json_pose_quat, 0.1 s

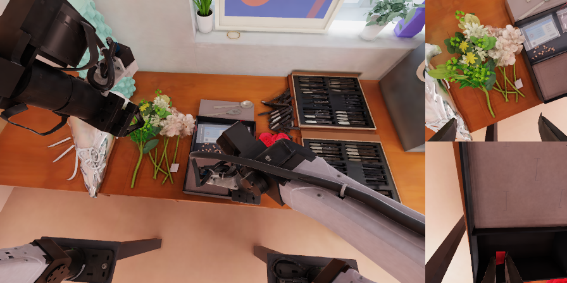R 214 -113 65, 10 15 -98, 99 -7 9, 8. L 307 146 242, 34 -16 -93, -42 -91 0, 78. Camera 98 -66 572, 43 6 -90, 6 -100 -3
{"right": {"position": [0.214, -0.113, 0.065], "rotation": [0.021, -0.726, -0.681, -0.088], "gripper": 0.008}, "left": {"position": [0.307, 0.146, 0.242], "rotation": [0.041, 0.958, -0.213, 0.185], "gripper": 0.078}}

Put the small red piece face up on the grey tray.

{"right": {"position": [0.213, -0.113, 0.069], "rotation": [0.021, -0.726, -0.681, -0.093], "gripper": 0.003}}
